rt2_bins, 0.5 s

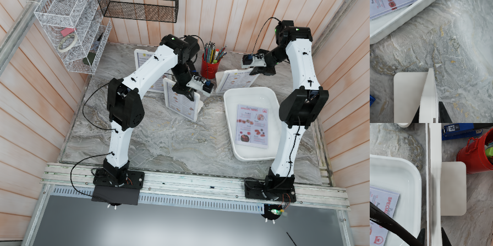R 455 -207 194, 12 46 -88, 95 19 23, 15. L 306 35 188, -18 -37 -91, -90 45 -1, 15. Camera -188 38 921, 46 2 -89, 8 -100 2

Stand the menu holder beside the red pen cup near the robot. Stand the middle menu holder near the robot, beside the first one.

0 128 129 151 131 115 127 255 128 128 153 123 123 128 255
